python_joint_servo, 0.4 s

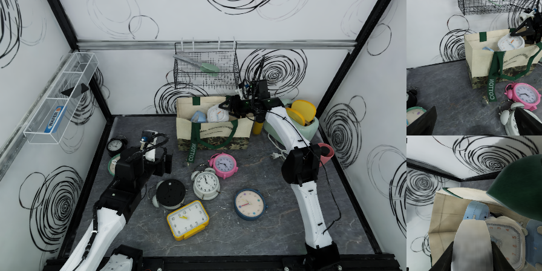R joints 14 148 149 -39 -43 38, 592 -29 209, 38 81 -45, 19 -55 -82, 40. L joints -14 51 41 -11 0 0, 321 219 271, 91 -24 -33, -26 -97 -1, 93. Camera -126 74 886, 64 -1 -77, -1 -100 0
right.servo_j([0.241, 2.581, 2.593, -0.687, -0.746, 0.657])
right.gripper.move(0.040)
left.servo_j([-0.252, 0.887, 0.720, -0.184, -0.001, 0.001])
left.gripper.move(0.093)

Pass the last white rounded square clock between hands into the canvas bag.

right.servo_j([0.226, 2.560, 2.610, -0.698, -0.706, 0.687])
right.gripper.move(0.052)
left.gripper.move(0.094)
